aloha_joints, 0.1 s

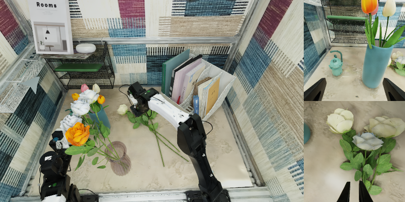R joints 37 127 119 -57 2 3, 425 19 133, 34 23 -91, 57 -82 0, 17. L joints 11 19 7 8 11 1, 265 324 197, 100 1 -10, 1 -100 1, 92. Camera -109 -34 886, 63 -3 -78, -4 -100 0
[0.193, 0.340, 0.123, 0.141, 0.186, 0.012, 1.00, 0.654, 2.219, 2.078, -0.988, 0.033, 0.049, 0.18]

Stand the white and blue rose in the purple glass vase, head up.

[0.193, 0.340, 0.123, 0.141, 0.186, 0.012, 1.00, 0.632, 2.308, 2.206, -1.102, 0.037, 0.072, 0.18]
